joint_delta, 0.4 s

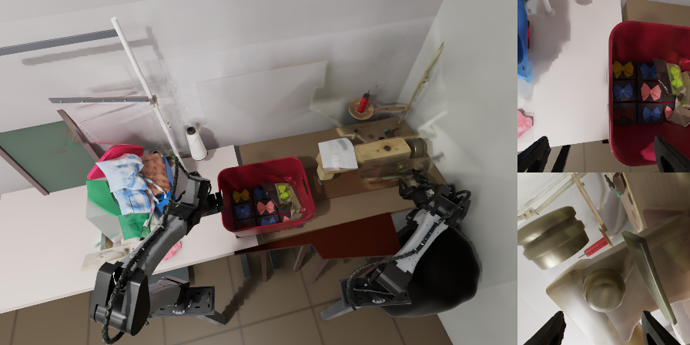R joints -47 164 77 83 -54 113, 453 -591 127, 99 13 -5, -11 45 -89, 67. L joints -20 72 42 -28 -6 -28, 298 223 292, 54 -7 -84, 13 -98 17, 92. Camera -127 42 1184, 52 0 -86, -5 -100 -3

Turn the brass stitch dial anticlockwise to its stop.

R500493495489496494501 L500500500500500500501
